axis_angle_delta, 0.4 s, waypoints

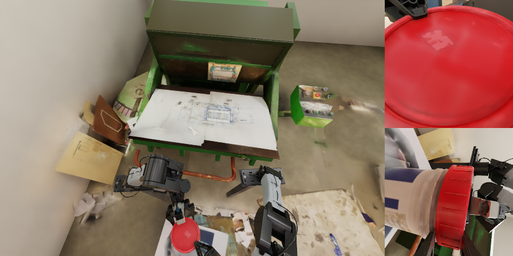R -260 23 225, 61 67 -44, 35 27 90, 29. L -186 79 158, -91 -26 -32, -27 96 -2, 85. Camera -149 30 1021, 46 -1 -89, -4 -100 -1

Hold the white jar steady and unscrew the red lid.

right rotation: -0.51 -0.68 0.52 0.1; gripper: 2.3
left position: 0.0 0.0 0.1; rotation: -0.19 0.14 -0.97 0.5; gripper: 8.3
